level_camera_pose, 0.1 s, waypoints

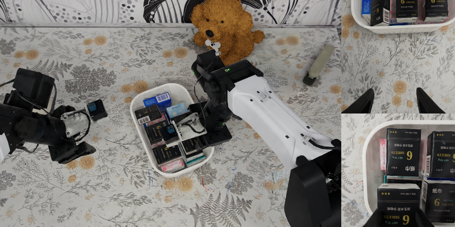R 55 714 280, -29 95 -12, -38 0 92, 39. L -200 679 271, 43 88 20, 37 3 -93, 60. Camera 808, -1 90 44, 100 1 0
R514678320471595488462500592039 L450670318543588520537503407060

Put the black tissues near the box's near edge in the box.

R514686320471595488462500593038 L450670318543588521538503408060
